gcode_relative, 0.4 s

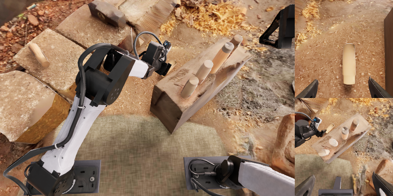R 271 -296 542, 48 -1 -88, 0 -100 1, 92. L 516 -101 101, 56 -47 -69, -63 -77 1, 78. Camera 53 -4 784, 37 -2 -93, -3 -100 1

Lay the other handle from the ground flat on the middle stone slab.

T2 G91 G1 X2.9 Y-7.1 Z-10.3 A0.0 B-0.1 C-0.2 S78.1
